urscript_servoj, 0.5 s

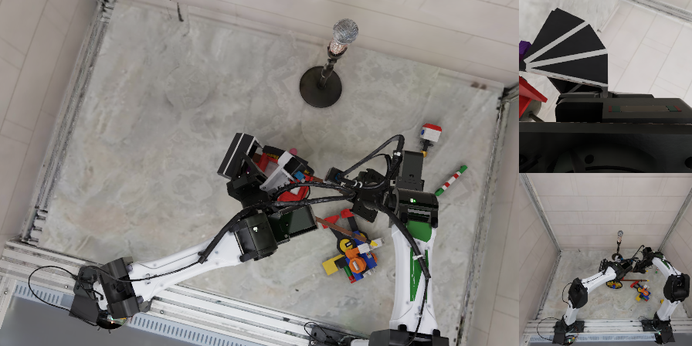R joints 5 105 90 -65 -28 -71, 370 -187 155, 9 48 -87, -98 18 0, 10. L joints -54 117 109 -70 -68 -10, 371 54 259, 81 46 -37, 10 51 86, 4. Camera 236 -15 1139, 13 3 -99, 24 -97 0
servoj([0.0932, 1.8397, 1.5731, -1.1409, -0.4956, -1.2397]) # right
rq_move(227) # right
servoj([-0.9471, 2.0348, 1.8961, -1.2245, -1.1827, -0.1714]) # left
rq_move(245) # left

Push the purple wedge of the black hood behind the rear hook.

rq_move(255) # right
servoj([-0.9519, 2.0402, 1.8810, -1.2204, -1.1848, -0.1860]) # left
rq_move(255) # left
